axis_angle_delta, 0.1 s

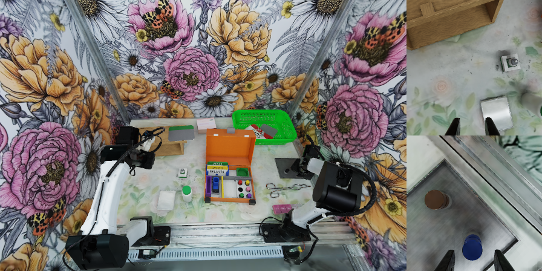R 291 -477 40, 33 -33 -88, -71 -70 0, 39. L 253 289 236, 45 -13 -88, -26 -96 0, 26. Camera -155 65 881, 65 -2 -76, -2 -100 0

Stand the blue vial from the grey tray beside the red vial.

right position: 0.7 -0.4 0.1; rotation: -0.82 -0.19 0.53 0.7; gripper: 4.0
left position: 0.0 0.0 0.0; gripper: 2.5
